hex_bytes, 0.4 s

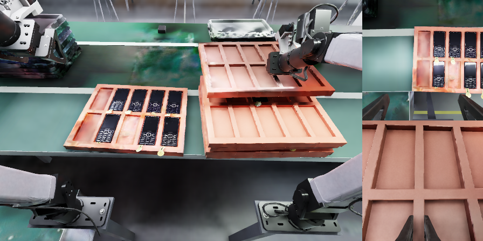R 325 369 537, -2 71 71, 100 0 3, 15. L -338 239 385, 1 88 47, 100 0 -4, 92. Camera 544, 0 78 62, 100 0 0

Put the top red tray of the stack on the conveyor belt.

9DA80EA617F87E381EFFF800800800800800800000
